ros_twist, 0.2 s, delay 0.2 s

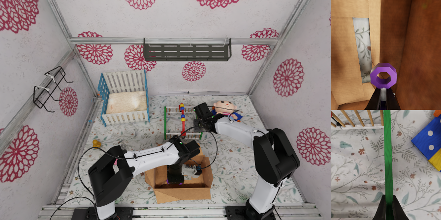R 423 -142 77, 53 -3 -85, -1 -100 2, 9. L 135 18 60, -20 0 -98, -98 -5 20, 9. Camera -57 52 803, 64 1 -77, -1 -100 -1

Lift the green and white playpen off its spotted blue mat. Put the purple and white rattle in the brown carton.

right_twist: {linear: {x: -0.001, y: -0.001, z: 0.002}, angular: {x: 0.00, y: 0.00, z: 0.00}}
right_gripper: {position: 0.000}
left_twist: {linear: {x: 0.000, y: 0.000, z: 0.000}, angular: {x: 0.00, y: 0.00, z: 0.00}}
left_gripper: {position: 0.000}
